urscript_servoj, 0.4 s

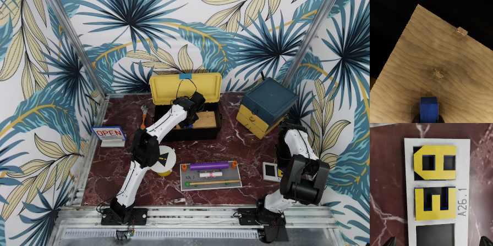R joints -19 88 61 -66 18 80, 214 -431 91, -17 -28 -95, -98 16 13, 72. L joints -37 137 131 -71 -16 -69, 443 26 105, 34 7 -94, 52 -84 12, 13. Camera -146 11 974, 56 2 -83, 0 -100 -2
servoj([-0.3338, 1.5397, 1.0663, -1.1507, 0.3204, 1.3907]) # right
rq_move(58) # right
servoj([-0.6490, 2.3826, 2.2914, -1.2356, -0.2713, -1.2031]) # left
rq_move(220) # left

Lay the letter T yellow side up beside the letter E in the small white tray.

rq_move(57) # right
servoj([-0.6495, 2.3908, 2.2968, -1.2329, -0.2814, -1.2045]) # left
rq_move(238) # left
